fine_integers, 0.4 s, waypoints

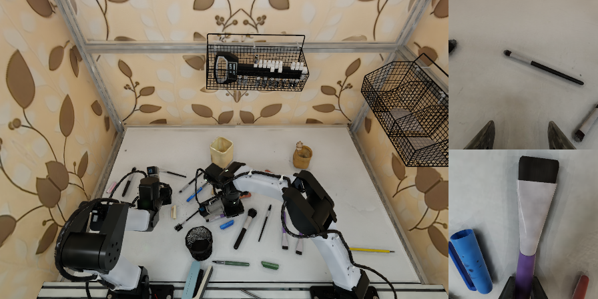R 277 35 13, -1 2 -100, 94 33 0, 15. L 363 306 48, 82 9 -57, 13 -99 4, 51. Camera -141 44 857, 66 1 -75, 1 -100 -1
27688,3454,1319,-18025,-25520,-183,1470,36337,30606,4841,-27525,-2109,-14414,5085

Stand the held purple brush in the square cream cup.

26982,2576,5616,-17719,-25077,48,0,37556,20240,9841,-31702,44,-16907,5028
